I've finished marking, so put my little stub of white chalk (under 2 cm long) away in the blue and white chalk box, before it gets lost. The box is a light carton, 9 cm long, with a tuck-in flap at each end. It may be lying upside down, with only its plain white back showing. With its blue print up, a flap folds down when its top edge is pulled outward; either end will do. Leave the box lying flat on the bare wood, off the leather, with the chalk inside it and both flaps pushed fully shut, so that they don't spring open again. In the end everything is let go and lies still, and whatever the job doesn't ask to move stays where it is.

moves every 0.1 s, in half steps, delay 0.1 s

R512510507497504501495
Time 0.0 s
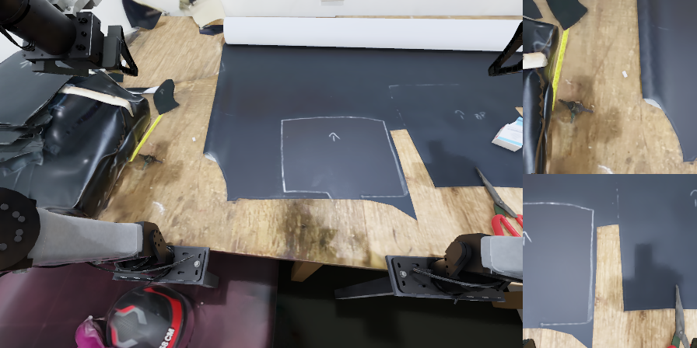C558 R605563334505589545600498492092 L435553343497590544600506494092

R524520515497508501495
R556548535492516502494
R583570549489524503500
R604588556486530506500
R609594554484530505500
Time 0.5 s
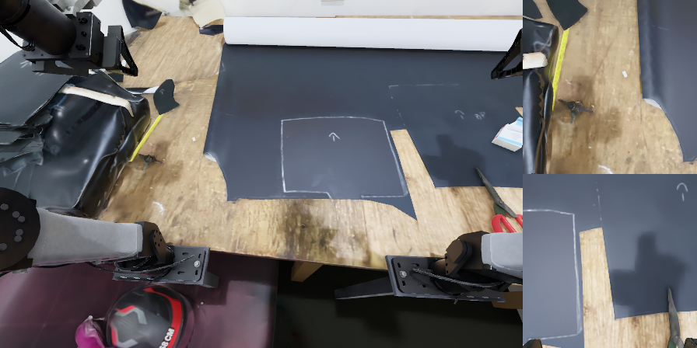C558 R617573341509591540598499480085 L435553343497590544600506494092

R612592549486532506500
R613592547486534506500
R618590543486536506500
R622582543488536505500
R629570542492536502500
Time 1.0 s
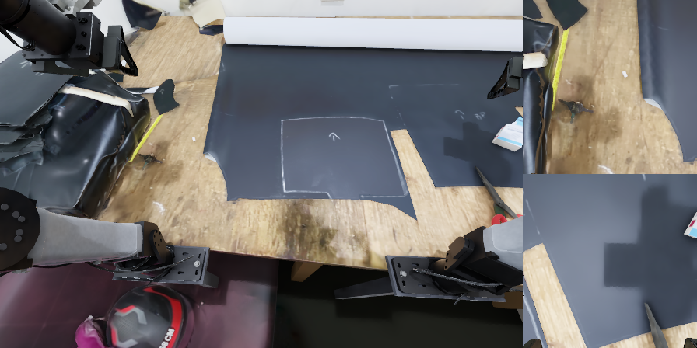C558 R639595349509597524591501459085 L435553343497590544600506494092

R632566541493536501500
R632570537494538499500
R633574531493538501500
R619566523493534501500
R606558514493532501500
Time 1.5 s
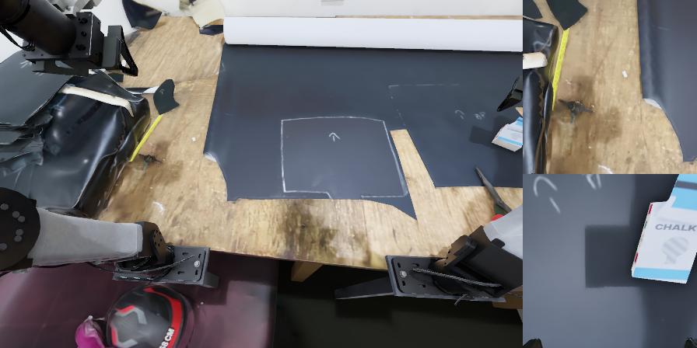C558 R664613356510599513579500439085 L435553343497590544600506494092

R575536508496524498500
R554520509499518497500
R530502507502510496500
R519496508502506496500
R513494505
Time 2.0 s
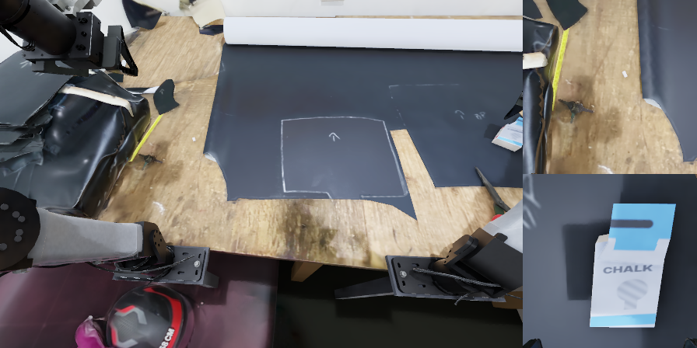C558 R673619356510599509573499432085 L435553343497590544600506494092

R512494507
R512498504
R512500504
R508500502
R506498501
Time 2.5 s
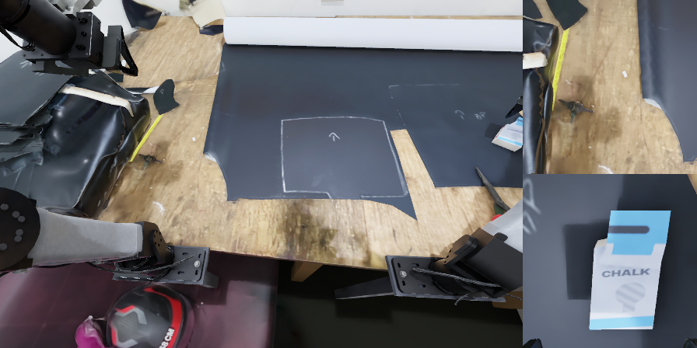C558 R674619357511599509573498431085 L435553343497590544600506494092

R504498500
hold
hold
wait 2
R506524501500504500500
R513544500500508500500
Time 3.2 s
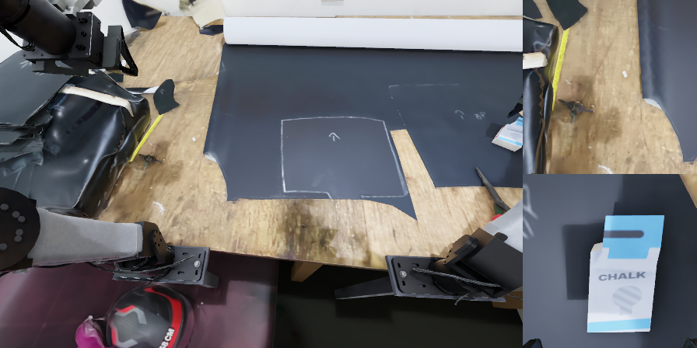C558 R675619357512599510572498430085 L435553343497590544600506494092

R513548498499508502500
R501558489495506504500
R499556490495504504500
R495550493495502504500
R495540493
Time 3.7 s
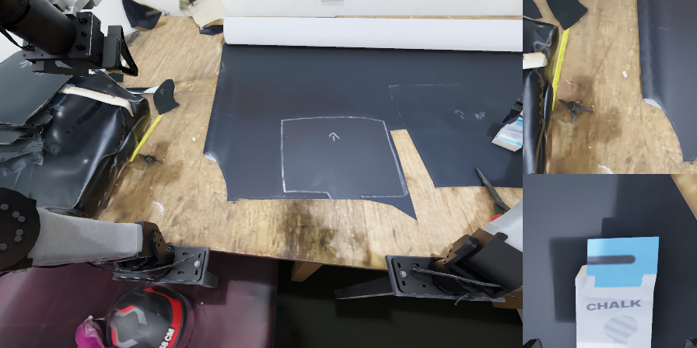C558 R678626358513599511569498428085 L435553343497590544600506494092

R495538493
R495536493
R495536493
R493538492
R493538492
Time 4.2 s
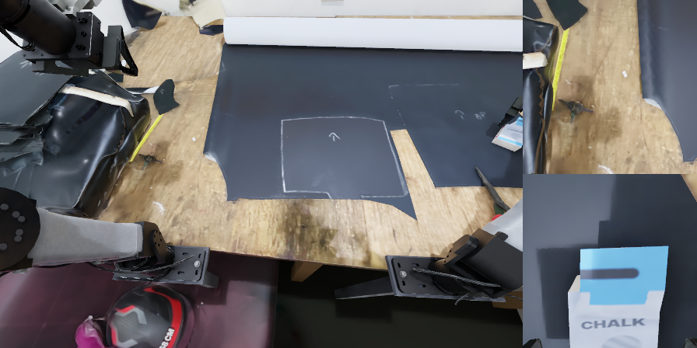C558 R678630358513599511569498428085 L435553343497590544600506494092

R493536492
R493530492
R493524492
R491520491
R491518491
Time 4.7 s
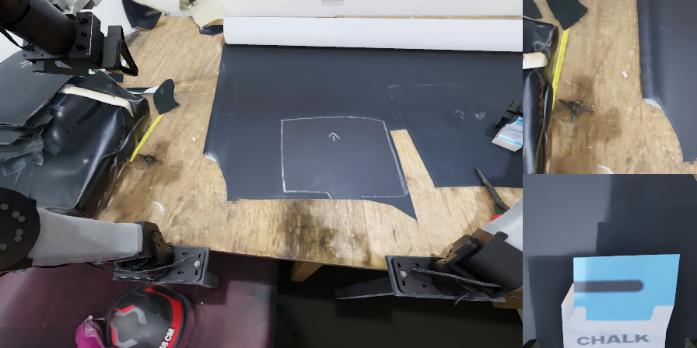C558 R678633358513599510569498428085 L435553343497590544600506494092

R495512493
R499504497
hold
hold
hold
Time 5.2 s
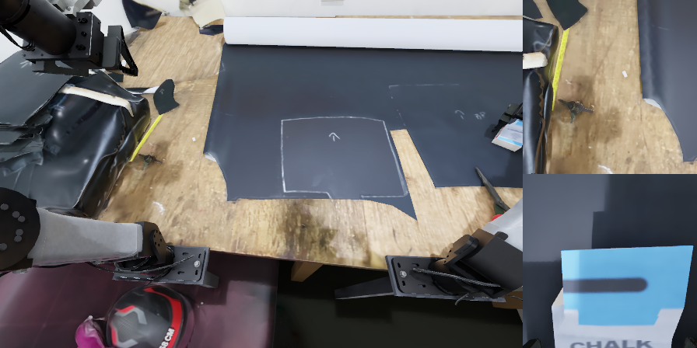C558 R677634357512599509569498428085 L435553343497590544600506494092

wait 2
R500500500500500500495
R500500500500500500495
R500500500500500500490
R500500500500500500490
R500500500500500500490
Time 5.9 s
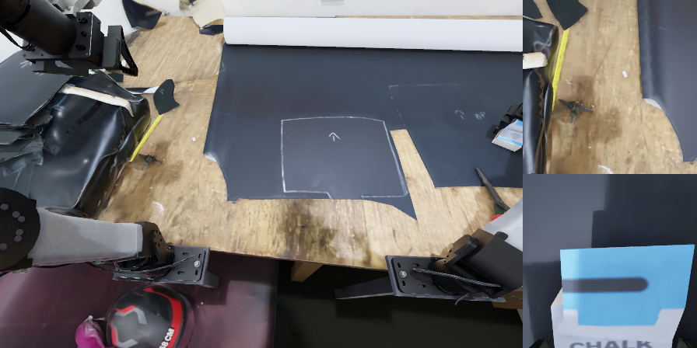C558 R677634357512599509569498428072 L435553343497590544600506494092

R500500500500500500490
R500500500500500500490
R500500500500500500490
R500500500500500500490
R500500500500500500490
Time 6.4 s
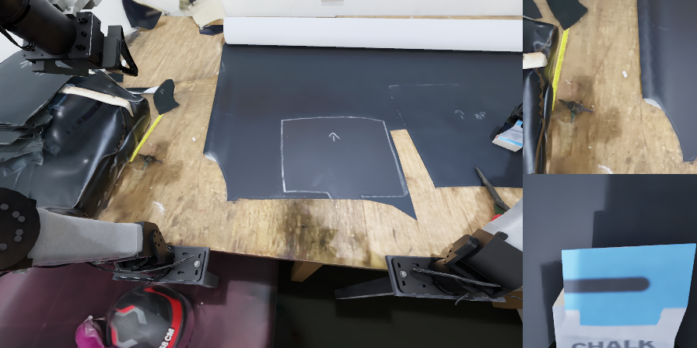C558 R677634357512599509569498428053 L435553343497590544600506494092

R500500500500500500490
R500500500500500500490
R500500500500500500490
R500500500500500500495
R500500500500500500495
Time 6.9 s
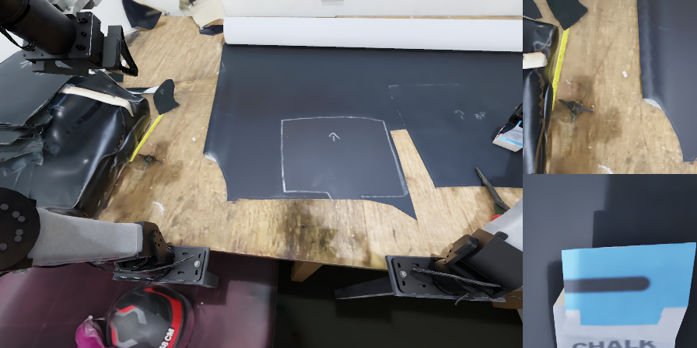C558 R677634357512599509569498428049 L435553343497590544600506494092

R498484499500500500495
R496470498500500500505
R488434496
R482400495
R460384510507500495500
R440372527512500491500
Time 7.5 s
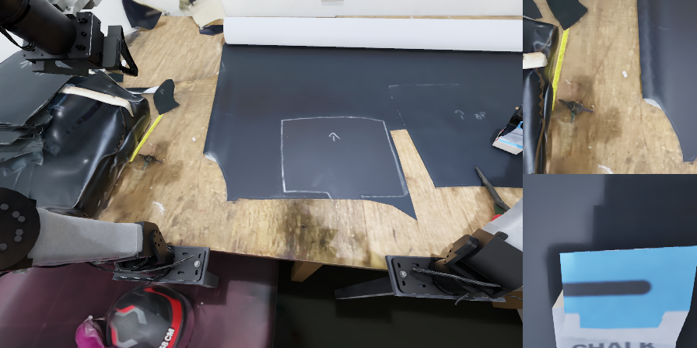C558 R673631353506600502568498427049 L435553343497590544600506494092

R394388536514498491500
R350418538509496496500
R328452528507498499500
R326466520504500500500
R329466506
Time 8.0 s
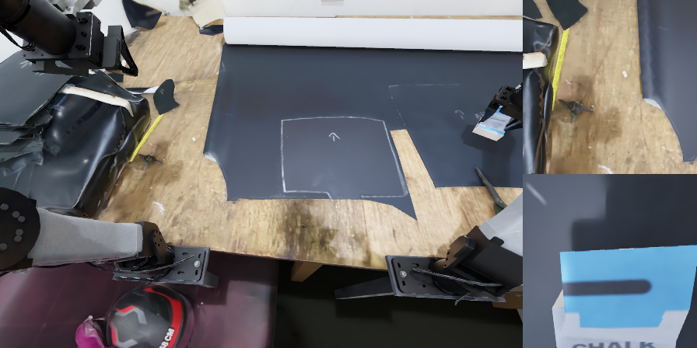C558 R645622357506600503571498430049 L435553343497590544600506494092

R333462503505504498500
R333462494508506498500
R334466488508506498500
R336470476506506497500
R337470469506506497500
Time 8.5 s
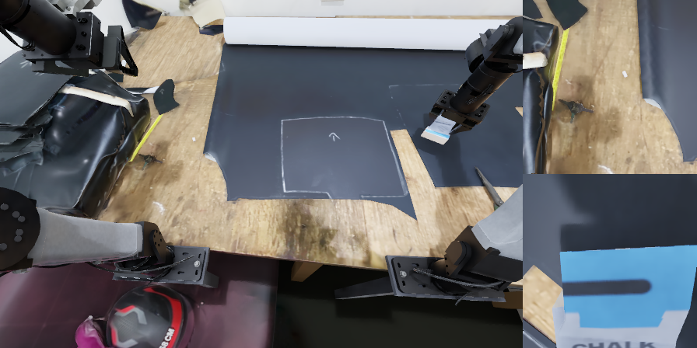C558 R609622354505600500573496432049 L435553343497590544600506494092

R339472461508508498500
R342474456508508498500
R346476449508510498500
R347478443509510496500
R352478434511510497500
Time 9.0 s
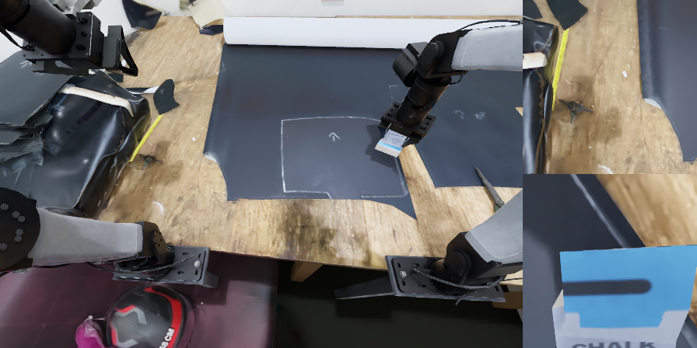C558 R575622343508600498575493435049 L435553343497590544600506494092

R354478429511510497500
R359480420511512497500
R362482415510512499500
R369484405510512499500
R374484401512512499500
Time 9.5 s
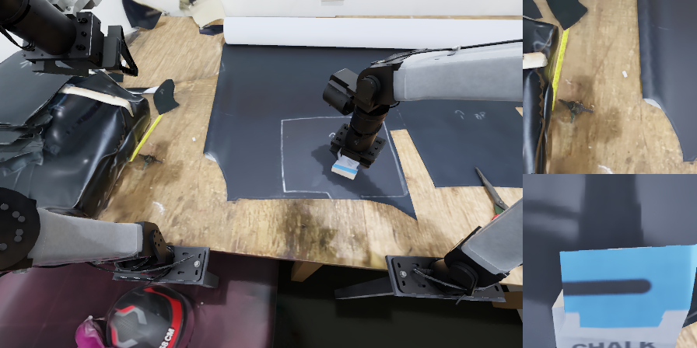C558 R544623326511599501577493437049 L435553343497590544600506494092

R379486392511512497500
R382488389511512497500
R382490389512514499500
R381490388515512501500
R403498407514512503500
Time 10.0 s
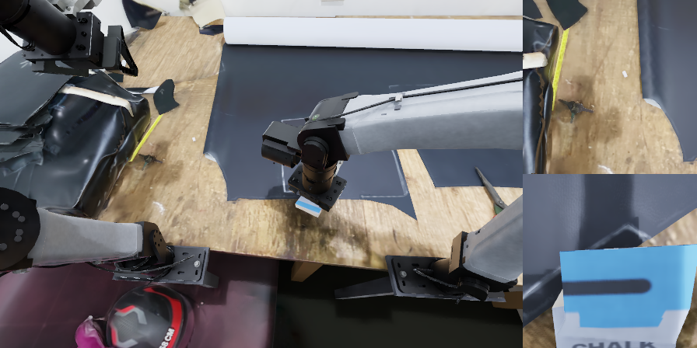C558 R520624301514599505578492438049 L435553343497590544600506494092

R422510426512512502500
R455524462510512503500
R471534487509510505500
R484528500506506506500
R501528498
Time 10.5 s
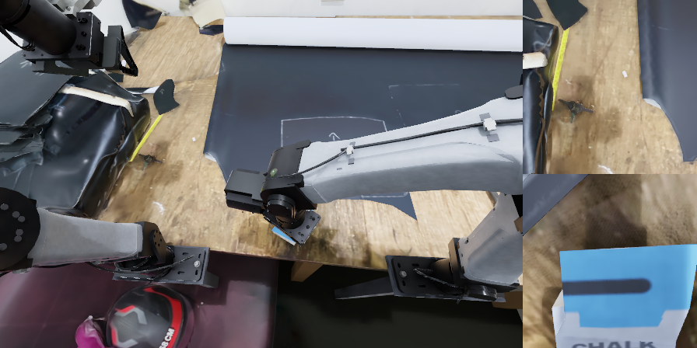C558 R510631292513599509575496433049 L435553343497590544600506494092

R505522496
R502518496
R502510496
R501504498
hold
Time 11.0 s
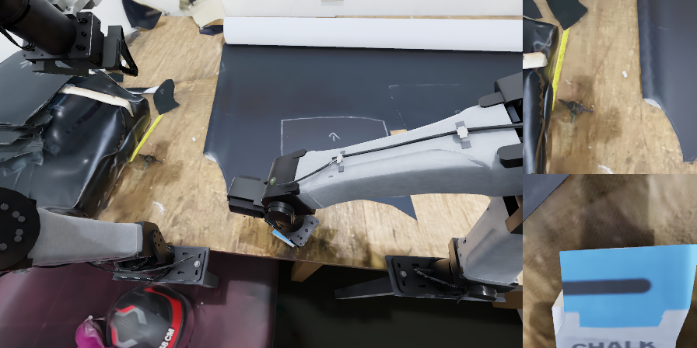C558 R510635292514599509574496433049 L435553343497590544600506494092

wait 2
R499502497
R499504497
R499504497503498499527
R500502496501498498527
R500500496501498498515
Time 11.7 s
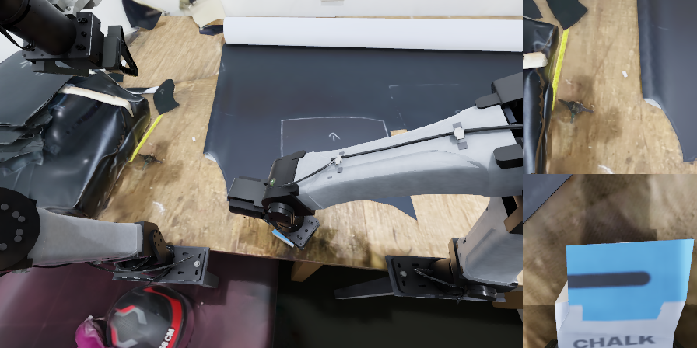C558 R510635292514599510574496433075 L435553343497590544600506494092

R500500496
R500500496
hold
R501480498 L506504497500504500500
R501460498 L513510493500510500500
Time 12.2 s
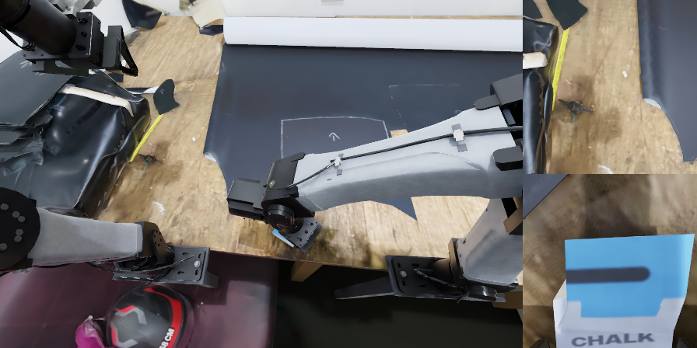C558 R511635291515598510575496434075 L435553343497590544600506494092

R495436502501500503505 L526522485498520499490
R479416505502500508505 L542528477501532498490
R474420506504494514506 L556530471505544496486
R473428508505486516500 L561530467506548497491
R482444508504468514500 L564532466505552496487
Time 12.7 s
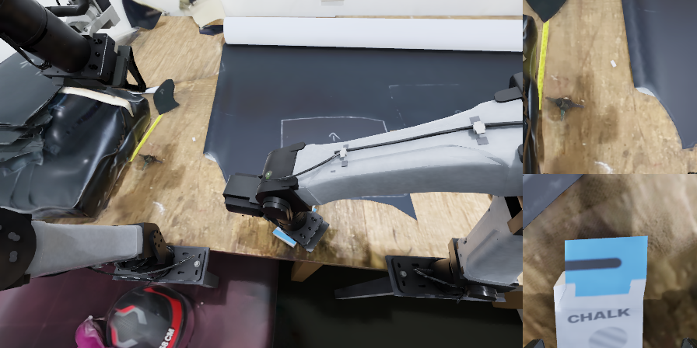C558 R512628291519598509575492434083 L440560338505591541598505479075

R485456510503452511500 L565534467506552494491
R489462512507426508500 L564536466506552494487
R493468512509408505500 L563536463506554492491
R502472513512390502500 L564534462508554493487
R504474514516382500500 L564534462508554493490
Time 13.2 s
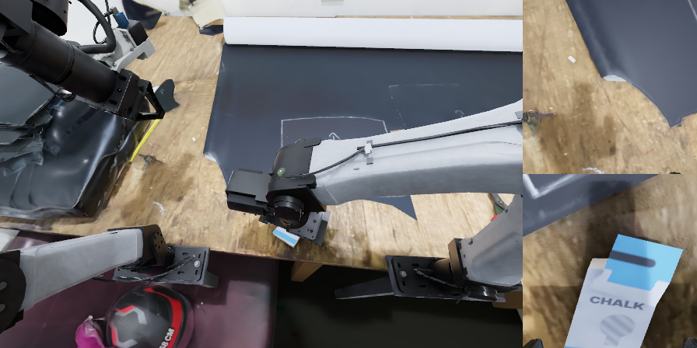C558 R512625292510598518595496469083 L449569329519591538587502451055

R506474514520374501500 L563534459509552491487
R506474514523372503500 L561534458509552491491
R509474514527370505500 L560534455507552490487
R509474514528370506500 L559536454507552490491
R509476514528370508500 L557536453508552489487
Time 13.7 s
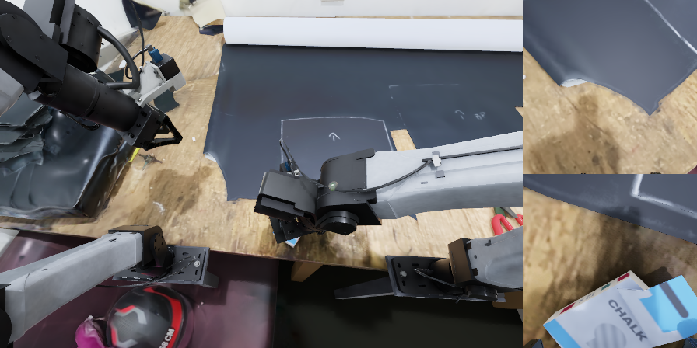C558 R514625294485594530591501542083 L458577320532589532569501428034

R509478512526370511500 L558536452509552487491
R508482506523368517500 L556534451509552487487
R504482497518366521500 L557534449509552487491
R499482490514364528500 L555536448510550485487
R493480483511360535500 L552536446510550485491
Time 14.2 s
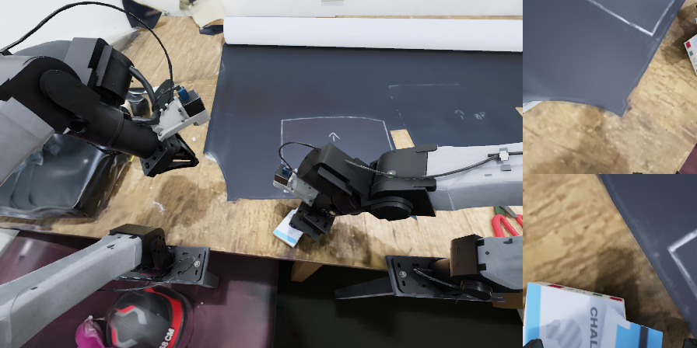C558 R519625301457588520541500591083 L465587309545586523545500410013

R492474477504358543500 L548536444509550484493
R487472473499356549500 L548536444509550484500
R483468473492362553500 L549536442509548484494
R469450486492368566500 L547536441508548481500
R463442496496390571500 L540530447505542482500
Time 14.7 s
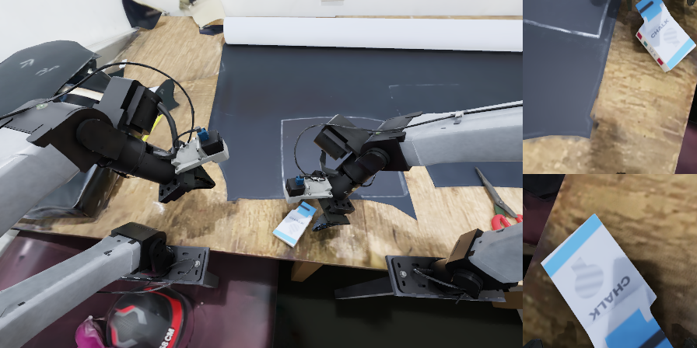C558 R524628299450582473474516595083 L471595300554583513519502402000

R465446506499408570500 L534526450504538484500
R468452510504434561500 L527516462505530487500
R470462518506454553500 L521510470504524488500
R475466516508474540500 L517502482501516489500
R480470516505486532500 L512500486500512491500
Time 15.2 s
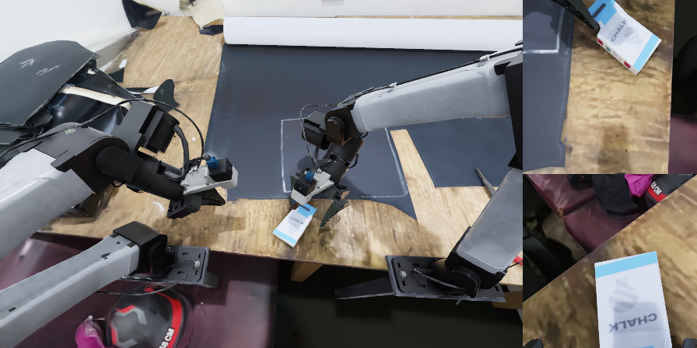C558 R520625298453566441428511569083 L474601293560580504501504400000

R483472514503496524500 L510498490500508491500
R483474514501500519500 L510498490502508492500
R483476514500502516500 L509498491501506494500
R484476512500502516500 L509496491501506494500
R487478511500502513500 L506498492498504495500
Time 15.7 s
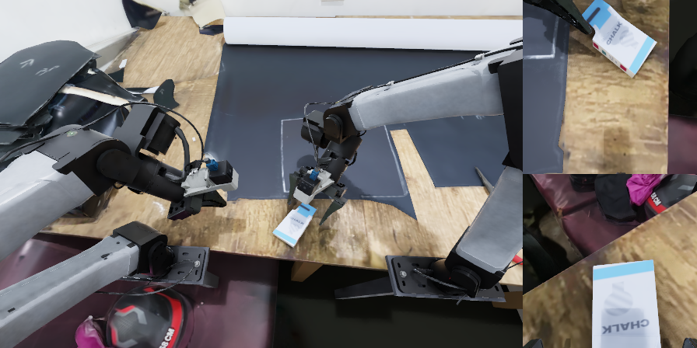C558 R519624298451564441426506567083 L474601293561579503500504400000

R492484507500502509500 L505498496
R495490504 L504498497
R497494501
hold
hold
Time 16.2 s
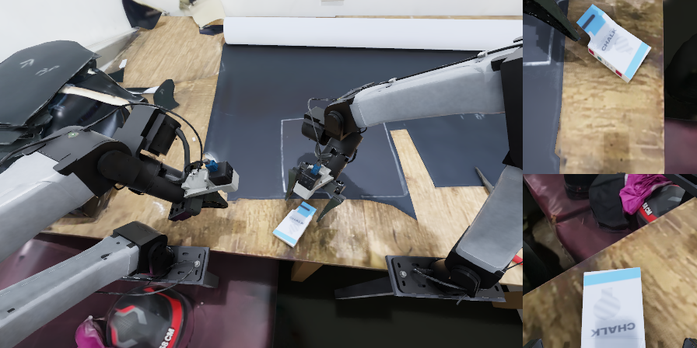C558 R518622300448562441426502568083 L475600292563578502498504400000

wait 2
R496520495499500502500
R491538491495500504500
R494540486494500503500
R503550474486500497500
R502550471487500495500
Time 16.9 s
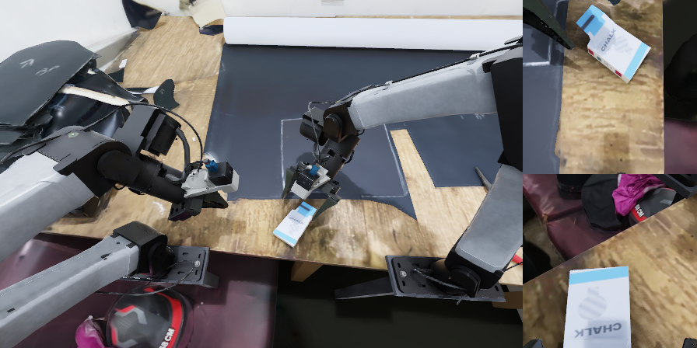C558 R516625301444560442427497568083 L475600292563578502498504400000

R502550471487500495500
R503542470488498493500
R504538468488498493500
R503536470489498494500
R504538468490500493500
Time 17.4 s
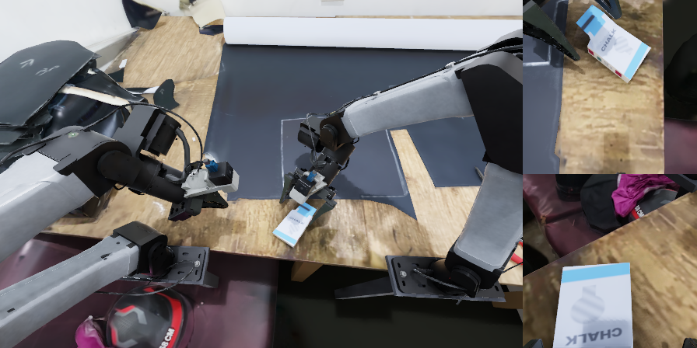C558 R514629300444559442427497568083 L475600292563578502498504400000

R504538468489500492500
R506538467490500490500
R507534470490500490500
R508530472490500490500
R509526475489500492500
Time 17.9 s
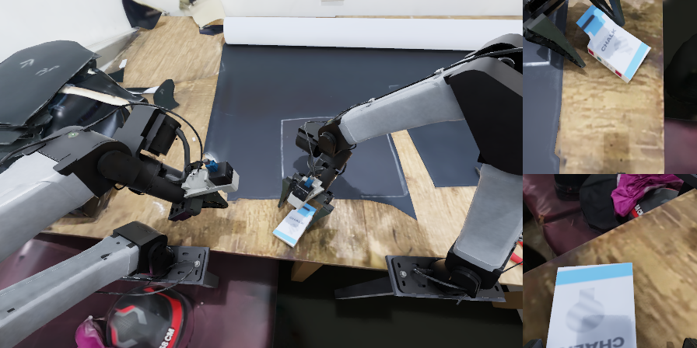C558 R513632299443558442427497568083 L475600292563578502498504400000

R511524476490500493500
R511522476490498493500
R511522476490498493500
R506518480492498494500
R505510487496500495500
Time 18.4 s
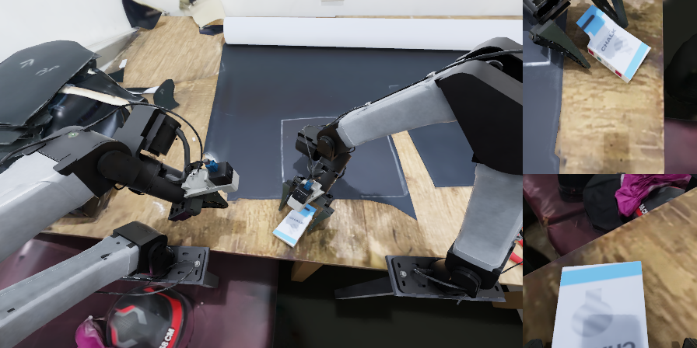C558 R514635297445558439426501568083 L475600292563578502498504400000

R501504494
hold
hold
hold
R500498500502500501495 L500500500502500501505
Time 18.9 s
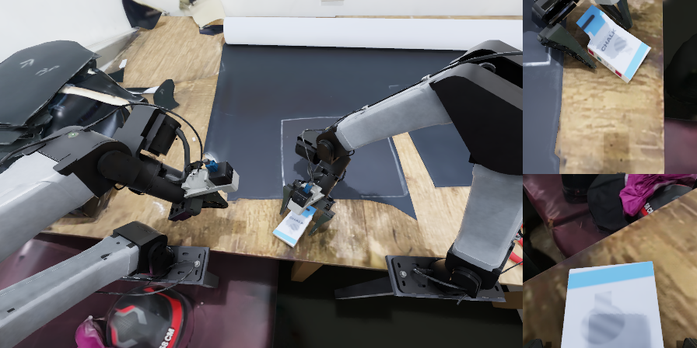C558 R515635296446558439427503568083 L475600292563578502498504400000

R500498500502500501495
R500498500500500500490 L499500502
R499498502500500500490
R499498502502500501490
R499498502502500501490
